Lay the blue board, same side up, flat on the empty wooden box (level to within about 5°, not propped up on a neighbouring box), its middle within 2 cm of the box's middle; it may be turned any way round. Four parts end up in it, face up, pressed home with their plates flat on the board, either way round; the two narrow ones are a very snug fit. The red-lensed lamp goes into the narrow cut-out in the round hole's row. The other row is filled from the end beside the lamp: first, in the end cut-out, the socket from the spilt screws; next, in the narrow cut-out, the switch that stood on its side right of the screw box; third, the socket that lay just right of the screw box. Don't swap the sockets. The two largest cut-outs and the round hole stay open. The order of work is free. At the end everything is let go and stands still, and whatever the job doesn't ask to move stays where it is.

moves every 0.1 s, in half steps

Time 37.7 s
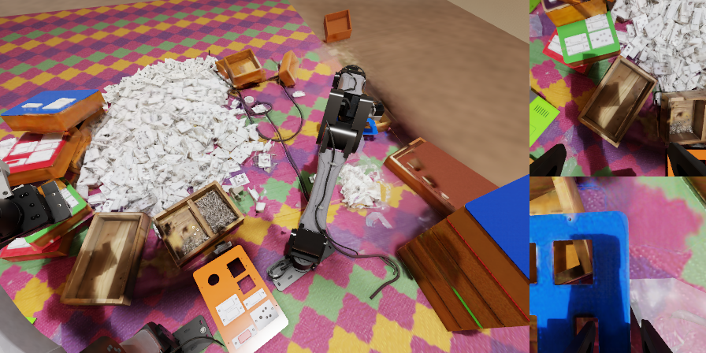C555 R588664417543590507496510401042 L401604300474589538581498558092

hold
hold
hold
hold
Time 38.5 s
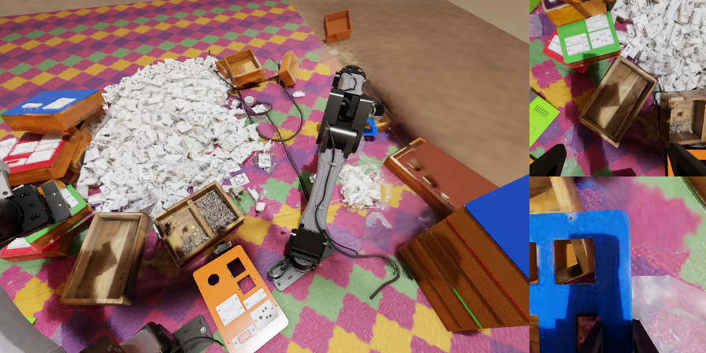C555 R587664417542590506496509400027 L401604300474589538581498558092

R502500501500500500484
R502500501501500498484
R498470496
R495440489
R465410490500488500490
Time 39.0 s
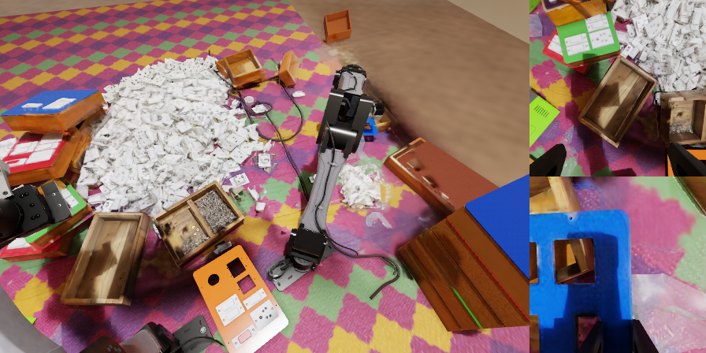C555 R587663416542591505496507400027 L401604300474589538581498558092

R439384495502478501490
R416390503503468502490
R405392507506462502490
R412404508509462501490
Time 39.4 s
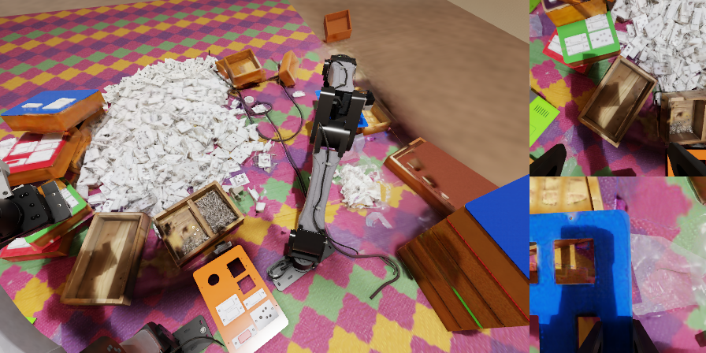C555 R574654417539592508510504401027 L401604300474589538581498558092

R418418504508462503490
R418432500506462502490
R424444496503464502490
R418450497503460502490
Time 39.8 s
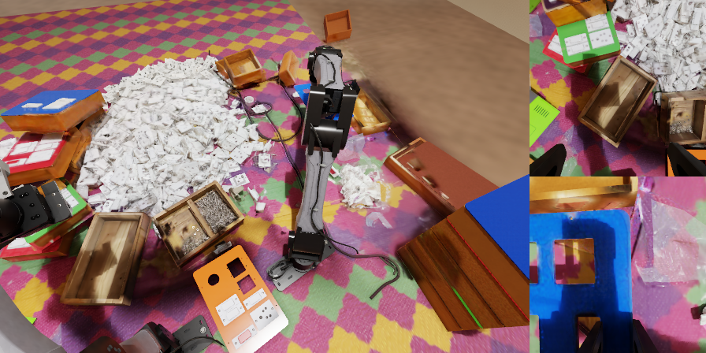C555 R561649419535593514528504404027 L401604300474589538581498558092

R414450499503458502490
R422450498505462504490
R421450499506460502490
R420452498508460503490
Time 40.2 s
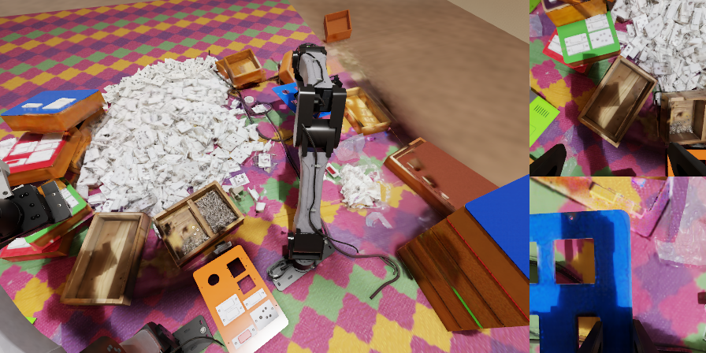C555 R547648420530594518546502411027 L401604300474589538581498558092

R426454496508462503490
R421456499508462503490
R418456500508460503490
R426458500508462503490
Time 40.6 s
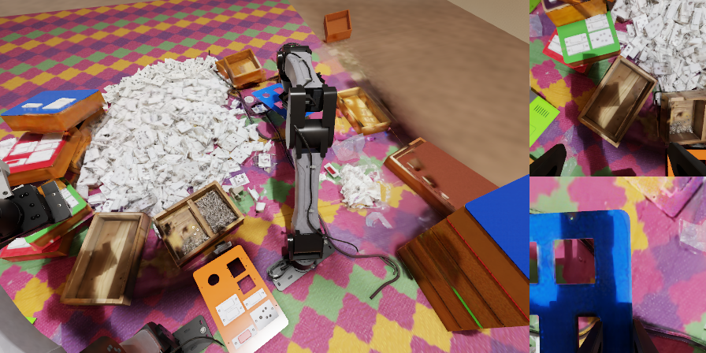C555 R536647420526595520559501420027 L401604300474589538581498558092

R422458498508460506490
R419456495508458506490
R426456496511462505490
R420456494511460505490
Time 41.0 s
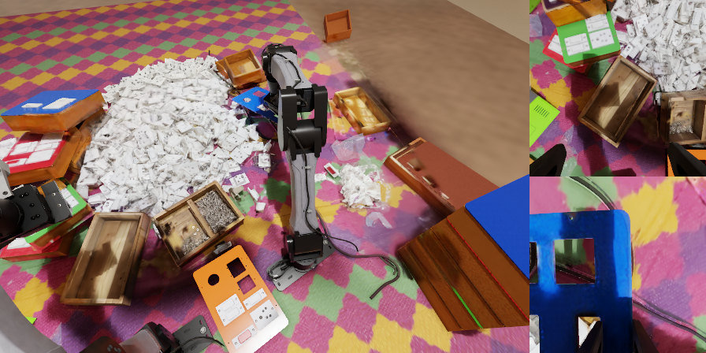C555 R523648420520596522574500432027 L401604300474589538581498558092

R416456493511458505490
R424456496512462507490
R419456493514460508490
R415456490513458509490
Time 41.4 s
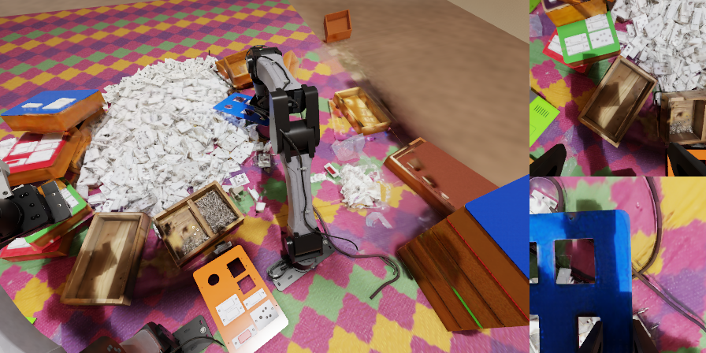C555 R511648418514596523585500447027 L401604300474589538581498558092

R423454493513462509490
R418452494515460511490
R415452490517458510490
R422452492517462510490
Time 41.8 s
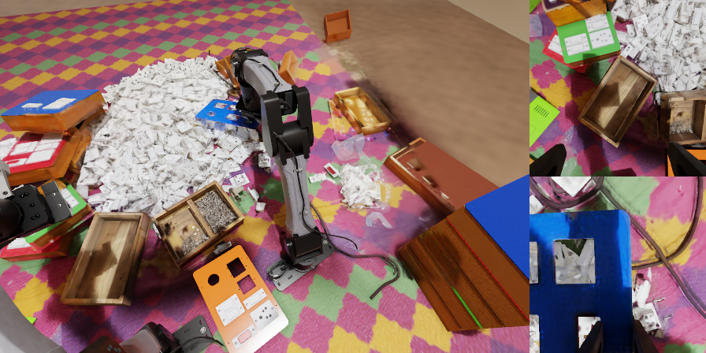C555 R497648415508597524594501466027 L401604300474589538581498558092

R418452487516460512490
R414454482515458511490
R423458483515460511490
R421458477513458509490
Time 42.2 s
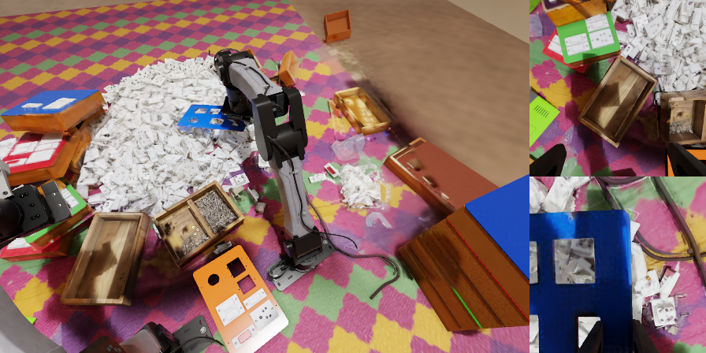C555 R485647412502597525599503483027 L401604300474589538581498558092

R418458470512456511490
R423456473512458511490
R408462463511452513490
R407466457509450511490
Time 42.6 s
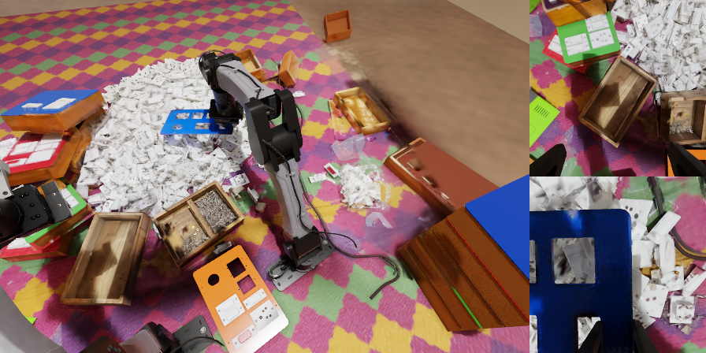C555 R473646407495597526600505501027 L401604300474589538581498558092

R424466462510456510490
R427464457510456510490
R425464453509454511490
R432460458509458511490
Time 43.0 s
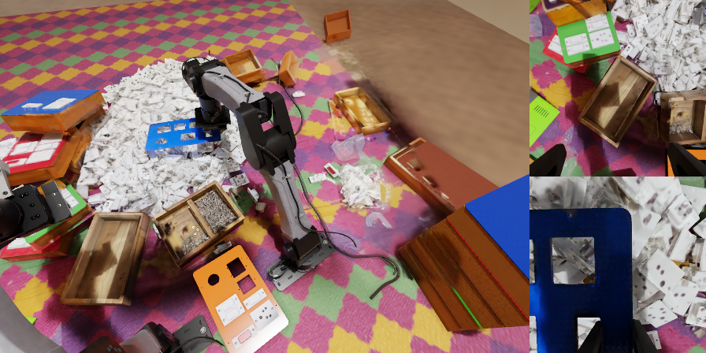C555 R464647401491597523598504519027 L401604300474589538581498558092

R427456457511458515490
R425454453511456515490
R433454456511460515490
R429454448511456515490
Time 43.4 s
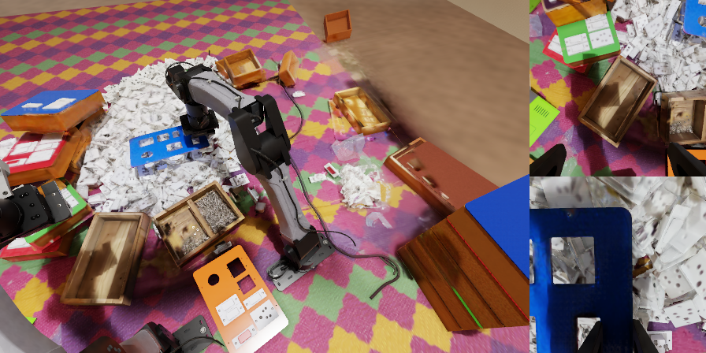C555 R453647394486597521593506537027 L401604300474589538581498558092

R427454444511456518490
R434454452511460518490
R431452449512458521490
R427450447512456521490
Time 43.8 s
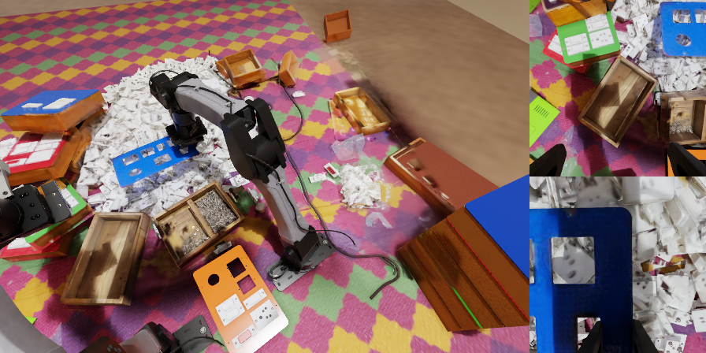C555 R443647383481597516583507556027 L401604300474589538581498558092

R434450452512460521490
R431450445511458523490
R430452439511458523490
R436452446511460523490
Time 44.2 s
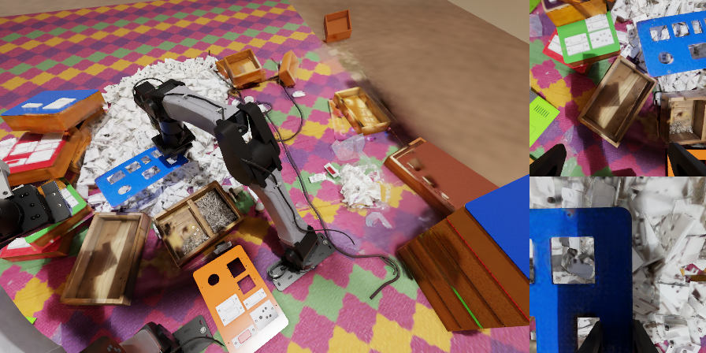C555 R435648374477597512571508570027 L401604300474589538581498558092

R435452440509458524490
R433452436509456524490
R439454441509460524490
R438456435508458526490
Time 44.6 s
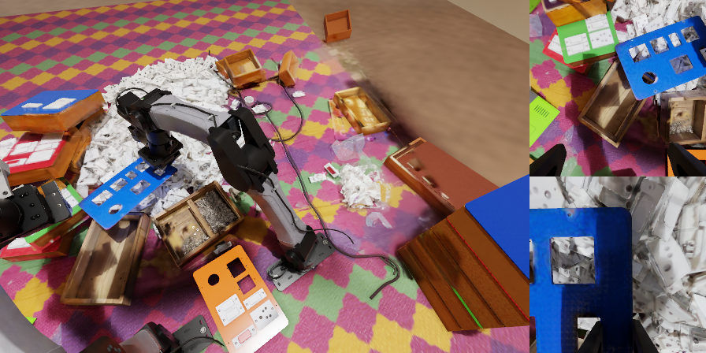C555 R427648364474596508556509582027 L401604300474589538581498558092

R438458430507458525490
R441456435507460525490
R439456431506458526490
R439460428506456526490
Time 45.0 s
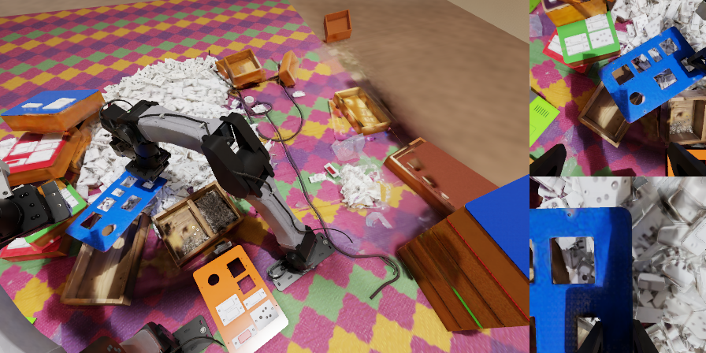C555 R420648353470595503540509591027 L401604300474589538581498558092

R444462431506460526490
R444472427504460525490
R447480427504460525490
R449482431501460526490
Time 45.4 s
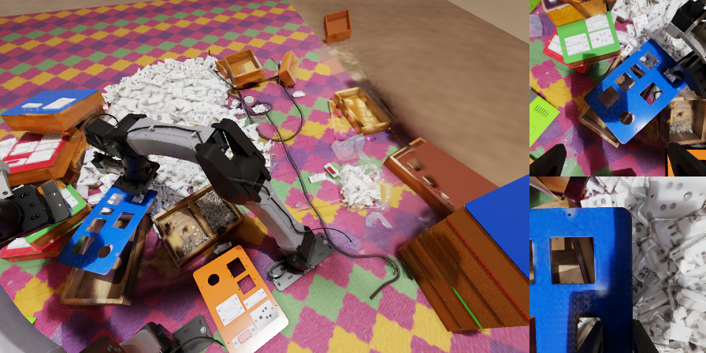C555 R414650342468595498522510597027 L401604300474589538581498558092

R458478449502470524490
R462484467501478523490
R467494481501484523490
R470502483500486520490
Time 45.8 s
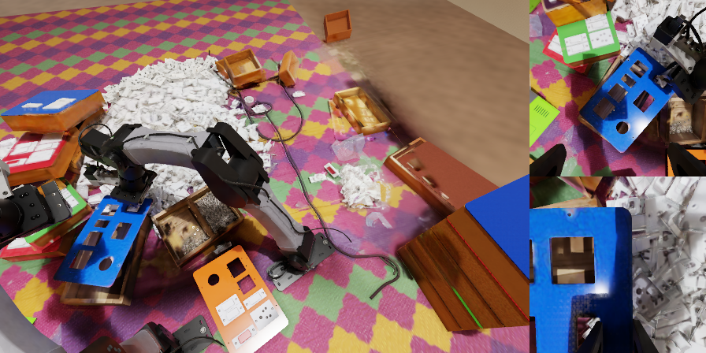C555 R411652337466594495514510599027 L401604300474589538581498558092

R470502483500488520490
R467496484500488520490
R467494484500488520490
R472496484499490519490
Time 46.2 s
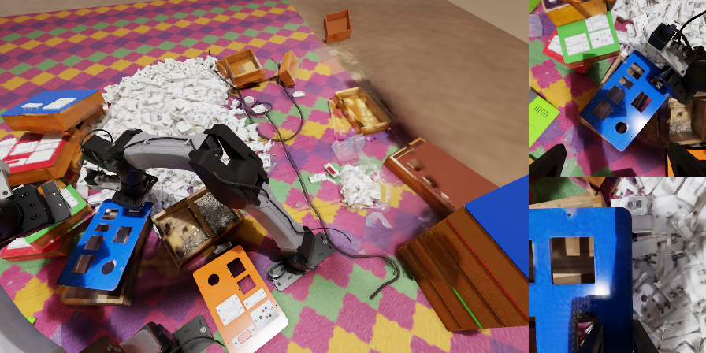C555 R410655336465593495511509599027 L401604300474589538581498558092

R473500486497490518490
R475502484498490516490
R473498486498490516490
R473494486498490516490
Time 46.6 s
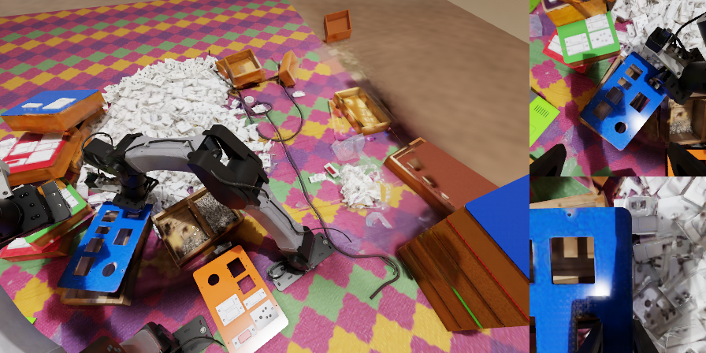C555 R410657335464593495510509599027 L401604300474589538581498558092

R477494488497490515490
R478494489497492515490
R481494489498492513490
R483494490498492513490
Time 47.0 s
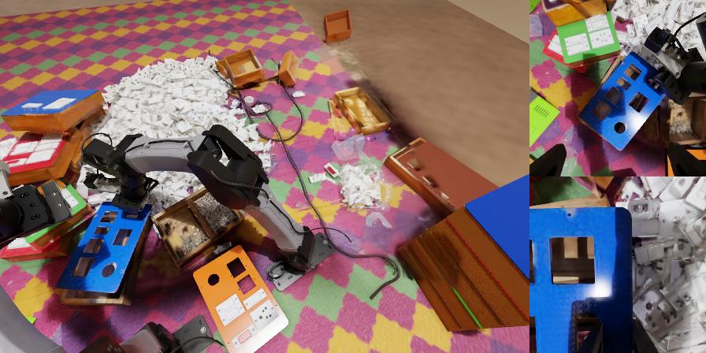C555 R409657335463593495509509599027 L401604300474589538581498558092

R483492490496492512490
R483490493497494510490
R485486494500496510490
R490488497500498507490
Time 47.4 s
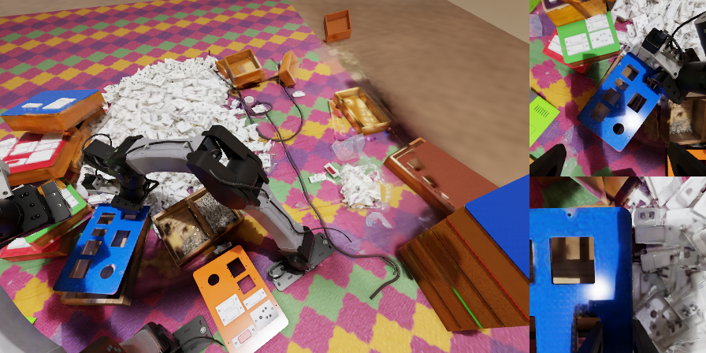C555 R407657334460591493506511599027 L401604300474589538581498558092

R494492498
R498492499
R502492501
R502492501
R502494501
R502494501
R502494501
R502494501
R502494501
R502494501
R502494501
R502494501
R500508497505502496490
R498524493510502493490
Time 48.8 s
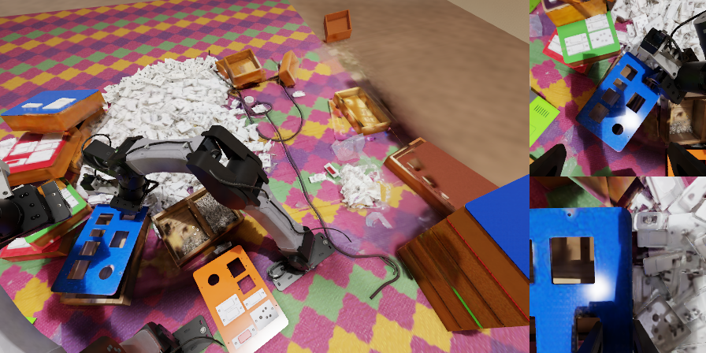C555 R407657333459591492505511599027 L401604300474589538581498558092

R496530495511502491490
R497536498510502490490
R500542507508504493490
R499548514506506492490
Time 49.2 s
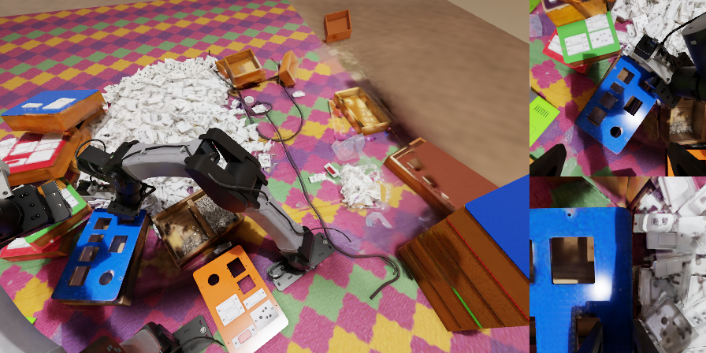C555 R406658331460591494503508600027 L401604300474589538581498558092

R499546514506506492490
R499540514505506494490
R499540512505506494490
R500540510503506492490
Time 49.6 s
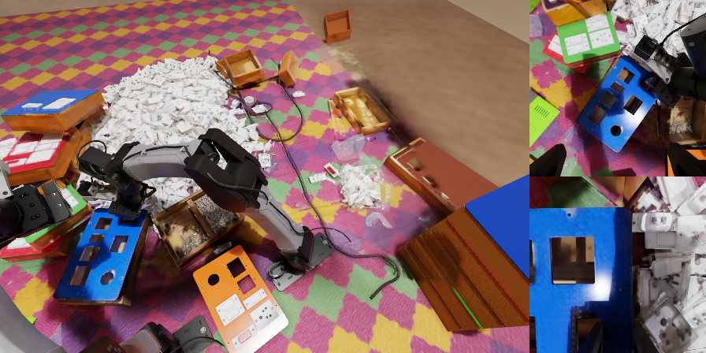C555 R406659331459591495503507600027 L401604300474589538581498558092

R502540511503506492514
R500538510503506492510
R501538508503504492507
R505536506501504491500
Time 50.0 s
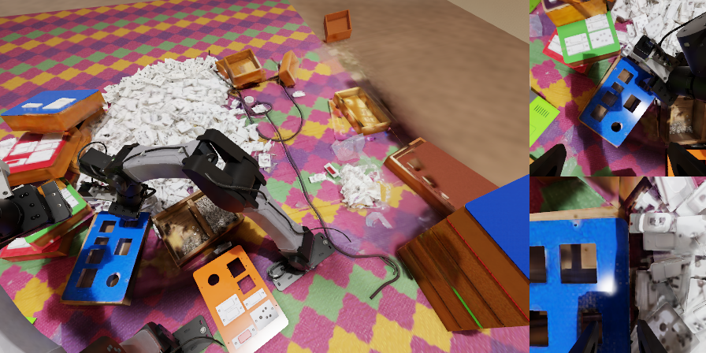C555 R405661332460592496504506600036 L401604300474589538581498558092

R506526505500504493500
R506512502
R507472500
R511438498
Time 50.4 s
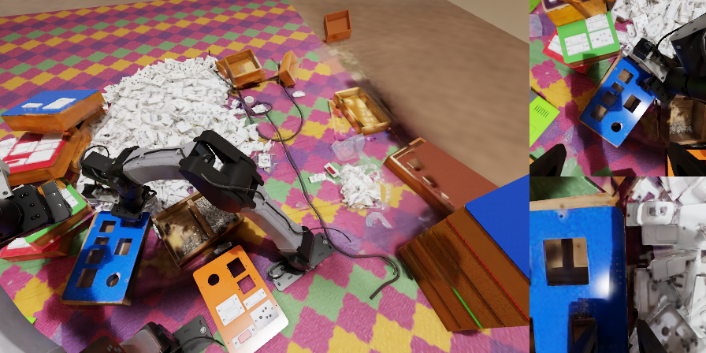C555 R406663332462593497506506600036 L401604300474589538581498558092

R529414514501496498511
R542392531502492497511
R558404550504488498506
R570416564506484499500
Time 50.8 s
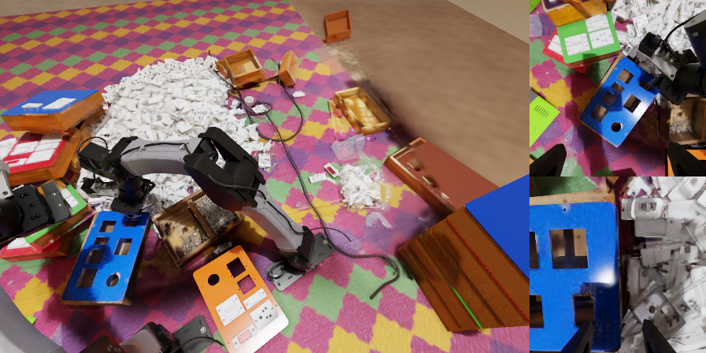C555 R410657336466594497505505600047 L401604300474589538581498558092

R578434572506482499500
R580452566504478498500
R585468553501474496500
R585472543499470494500
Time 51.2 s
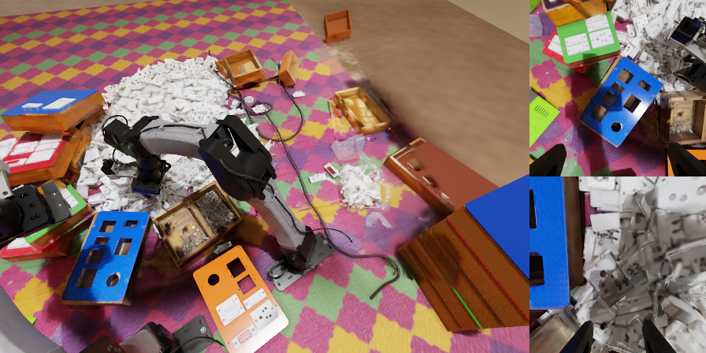C555 R419655348468595499501501600047 L401604300474589538581498558092

R586468538497470498500
R584462537497470500500
R587460534496470502500
R586460531496470502500
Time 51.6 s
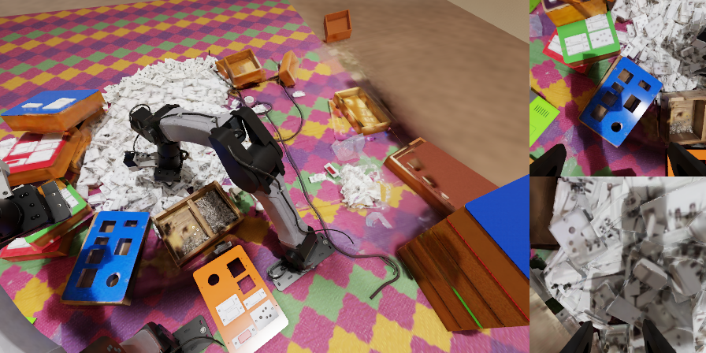C555 R432656359472596497492501600047 L401604300474589538581498558092

R588464525495470504500
R592466520495468504500
R593466516494468505500
R592464513494468508500
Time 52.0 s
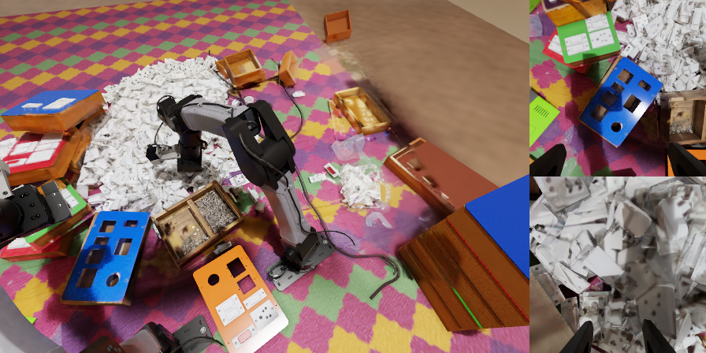C555 R445657366474596494483502599047 L401604300474589538581498558092

R591464507493468510500
R592464503493468510500
R593464499492468511500
R592464493492468511500
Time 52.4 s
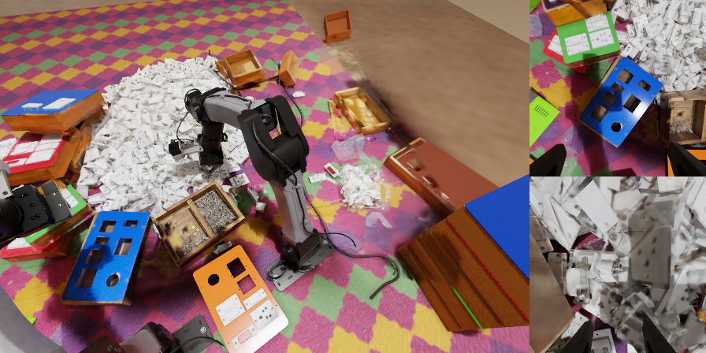C555 R459657372474596490474503597047 L401604300474589538581498558092

R594468487492468514500
R592470483492468514500
R563468474492474514500
R553474472494476515500
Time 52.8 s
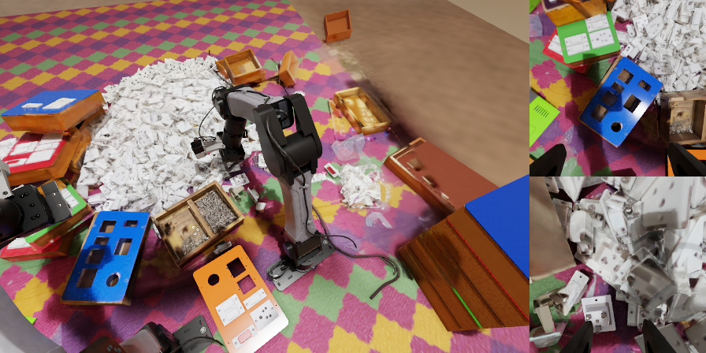C555 R472658374474596487466503594047 L401604300474589538581498558092

R545478469493476517500
R547482470493478517500
R535476479495484516500
R522480477497486515500
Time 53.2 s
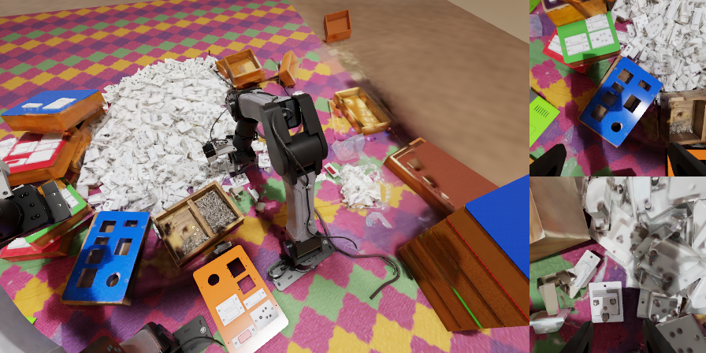C555 R479661373473595483460505591047 L401604300474589538581498558092

R509482474498488513500
R504486478498490513500
R503484485499492514500
R504484488499494514500
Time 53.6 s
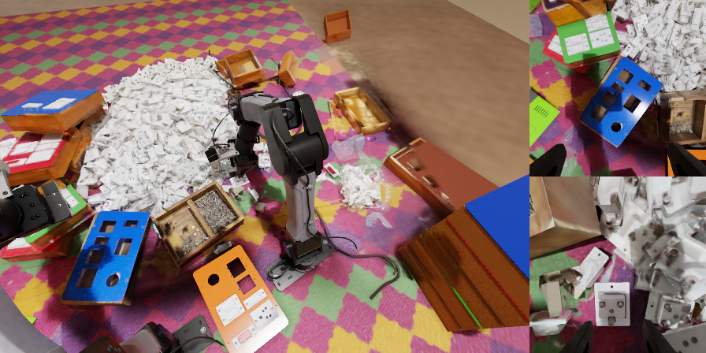C555 R480664371473595482457505590047 L401604300474589538581498558092

R505486489499496514500
R504486488499496514500
R504486488499496514500
R500478490499496514500
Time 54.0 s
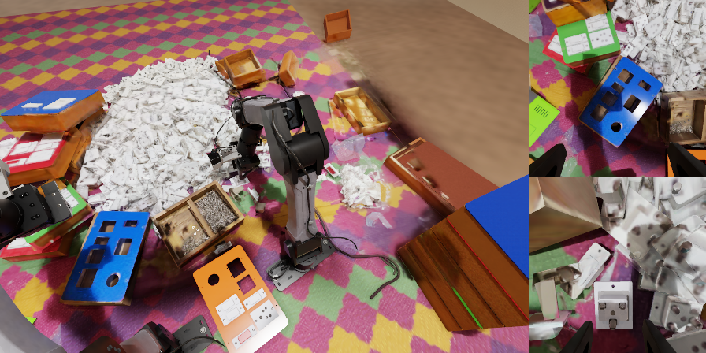C555 R481666371472594482456504590047 L401604300474589538581498558092

R498474489498496513500
R497470490498496513500
R498470489498496513500
R498470489498496513500
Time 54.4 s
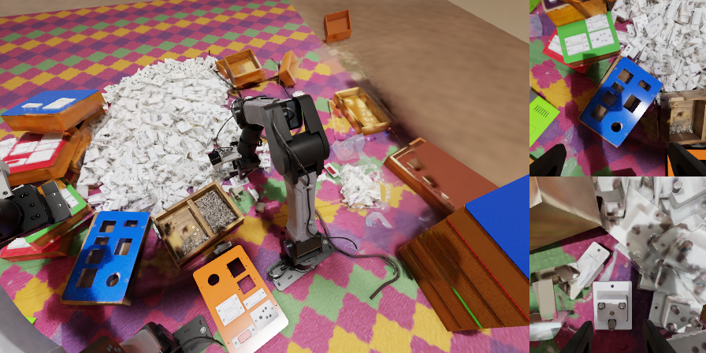C555 R481666371471594482456504590047 L401604300474589538581498558092

R498470489496496512500
R499472487497498510500
R498476486498498506500
R499484487
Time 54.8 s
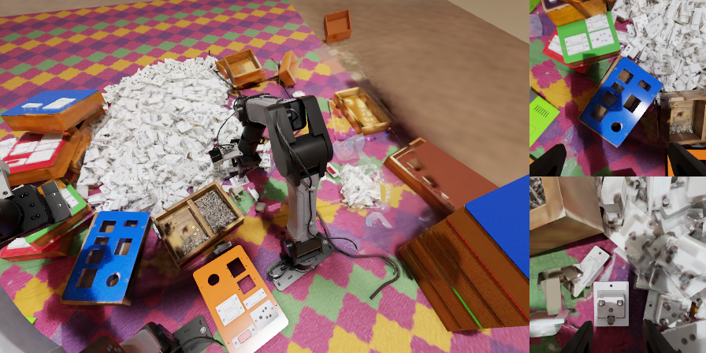C555 R481663371467593483455500589047 L401604300474589538581498558092

R501496488
R503502492
R502504497
R501504498
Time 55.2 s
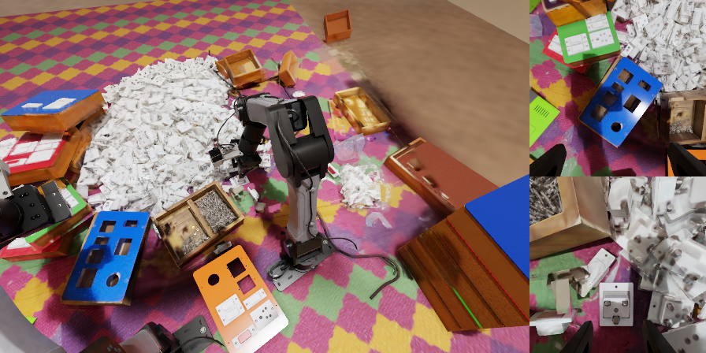C555 R481662370467592481454502589047 L401604300474589538581498558092

R500504500
hold
R500504500
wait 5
R502504501
R503516500499500502500
R503528500
R500536500
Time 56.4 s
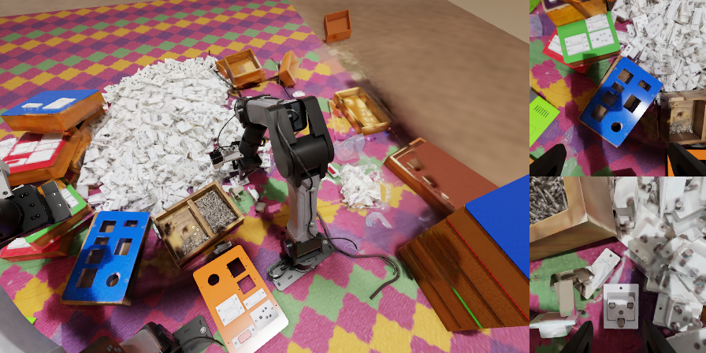C555 R481664368467592480454503589047 L401604300474589538581498558092

R498538506
R496532512
R496532512
R496530512
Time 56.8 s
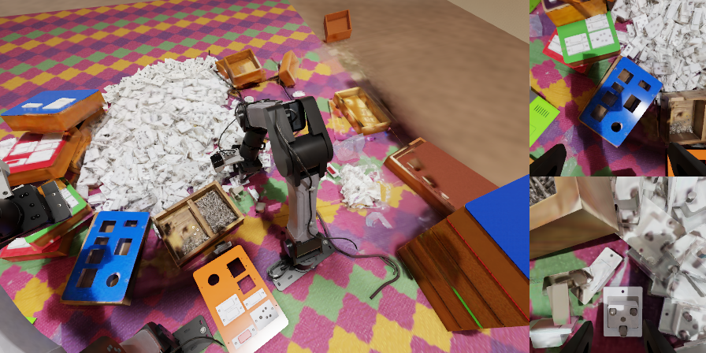C555 R481667368467592480454503589047 L401604300474589538581498558092

R497530510
R497526510
R497526510
R497528510
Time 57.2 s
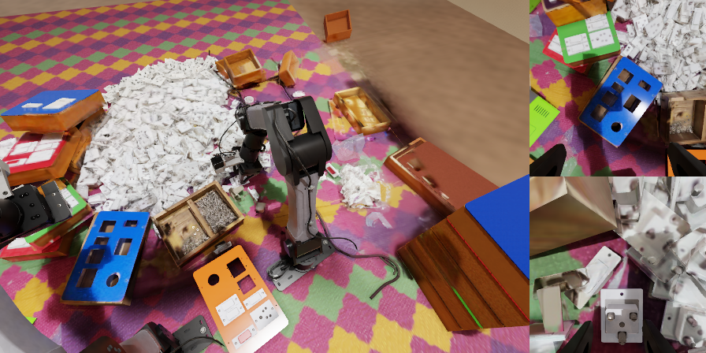C555 R481669369467592480454503589047 L401604300474589538581498558092

R499530509
R499526509
R499518509
R499514509
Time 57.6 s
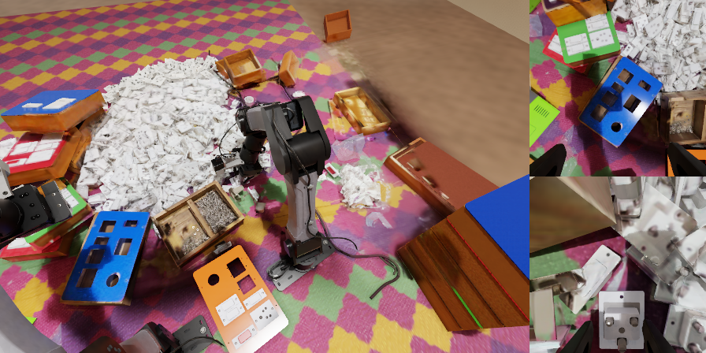C555 R481671369467592480454503589047 L401604300474589538581498558092

R499514509
R498514506
R498514506
R499512504
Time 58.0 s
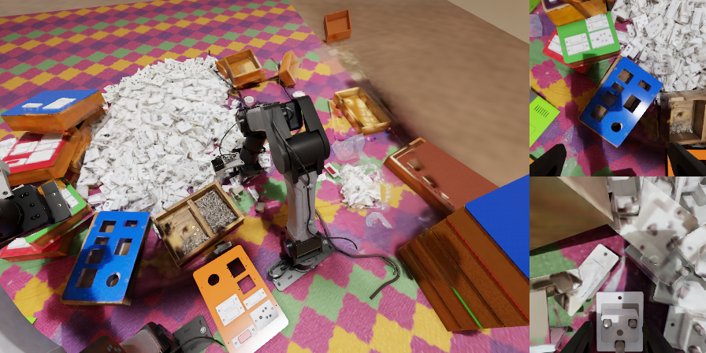C555 R481672369467592481455503589047 L401604300474589538581498558092

R499506504
hold
hold
hold
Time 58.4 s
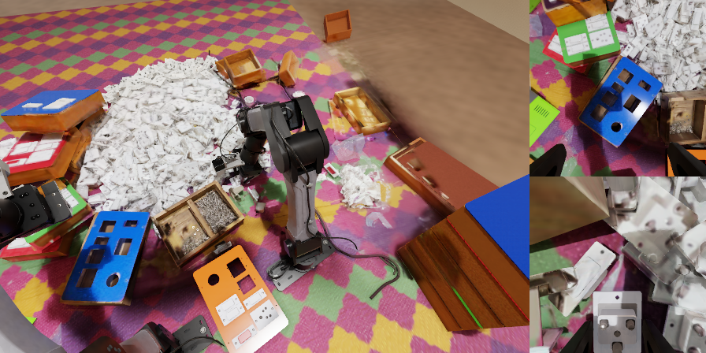C555 R481673370466592481454502589047 L401604300474589538581498558092

hold
hold
R500500500500500500470
R500500500500500500470
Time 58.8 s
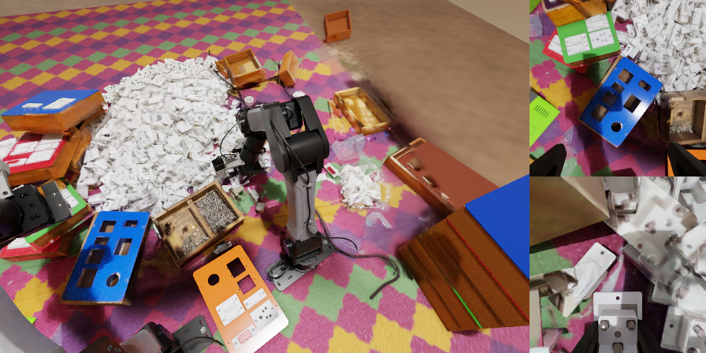C555 R481673370466592481454502589033 L401604300474589538581498558092

R500500500500500500484
R500500500500500500484
R500500500500500500484
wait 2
R500470500
R500440500
R500440500
R495416504503504502490
